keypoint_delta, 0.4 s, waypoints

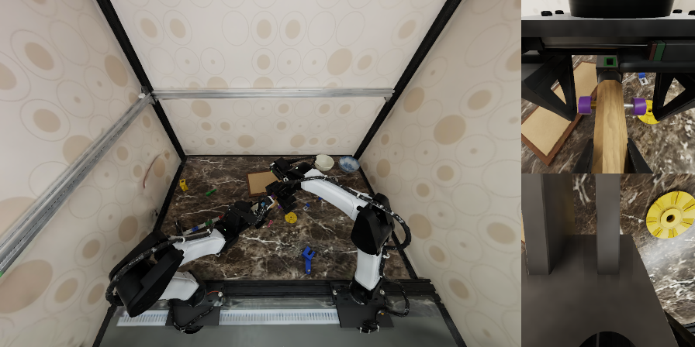R 69 665 377, -28 96 7, 59 23 -78, 92. L 29 661 352, 68 37 64, 60 24 -77, 28. Camera 799, 0 77 63, 100 0 0

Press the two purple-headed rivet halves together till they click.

R499495499495494507500501502 L500500500483493521517506479
